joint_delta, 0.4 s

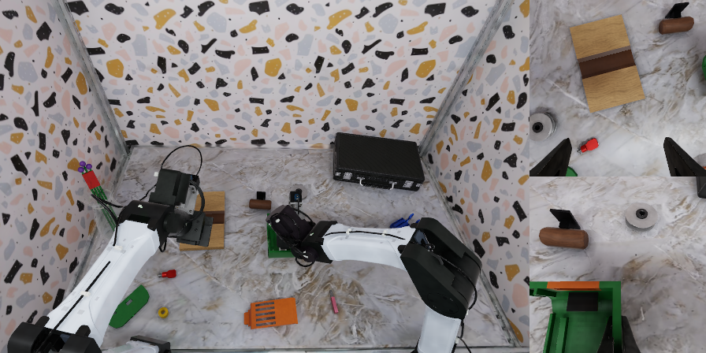R joints 52 108 65 -14 33 39, 352 -23 78, 72 1 -69, 2 -100 1, 6. L joints -13 71 59 -48 -1 -1, 293 245 167, 50 -10 -86, -19 -98 0, 88. Camera -136 88 848, 66 -4 -75, -2 -100 3

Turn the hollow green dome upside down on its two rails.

R502518472551499503494 L500500500500500500499
